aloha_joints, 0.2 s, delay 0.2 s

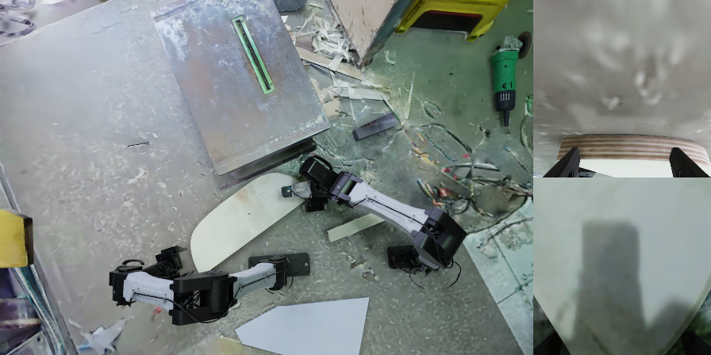R joints 51 116 78 -36 -14 -39, 240 133 21, -1 36 -93, 100 4 0, 94. L joints 86 122 88 -80 7 -17, 40 526 30, 9 -41 -91, 97 24 -1, 72. Camera 192 263 1072, 10 -1 -100, -7 -100 0
[1.505, 2.129, 1.531, -1.393, 0.119, -0.295, 0.76, 0.893, 2.023, 1.357, -0.621, -0.239, -0.688, 0.99]

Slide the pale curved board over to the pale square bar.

[1.500, 2.114, 1.461, -1.341, 0.135, -0.288, 0.76, 0.920, 2.071, 1.395, -0.611, -0.230, -0.649, 1.00]
